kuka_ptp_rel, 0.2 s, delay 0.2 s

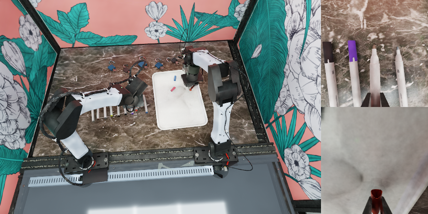R joints 13 118 88 -62 0 0, 369 -228 33, -4 0 -100, 20 -98 -1, 11. L joints -50 98 59 -30 -15 -46, 289 71 45, 42 -5 -91, 3 -100 7, 11. Camera -193 -45 888, 47 -1 -88, -6 -100 -2

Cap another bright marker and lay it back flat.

R: PTP_REL {A1 -0.07, A2 -0.34, A3 -0.54, A4 0.45, A5 0.06, A6 -21.30}
R: GRIP(0.0)
L: PTP_REL {A1 3.99, A2 -1.62, A3 -0.61, A4 -0.44, A5 8.90, A6 6.74}
L: GRIP(0.0)
